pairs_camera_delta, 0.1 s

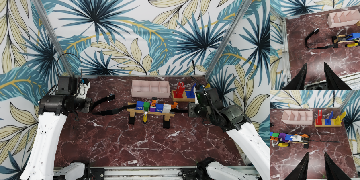R 290 85 697, 1 -4 100, 100 -1 -1, 37. L -235 68 688, 10 10 99, 98 15 -11, 43. Camera 865, 1 -63 -77

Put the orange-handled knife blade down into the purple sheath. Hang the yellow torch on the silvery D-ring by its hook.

R: position x=+13 y=-7 z=-1 rotation rx=-4.0 ry=-5.5 rz=-5.6 grip=+1 | L: rotation rx=-0.1 ry=+0.0 rz=+0.0 grip=+1
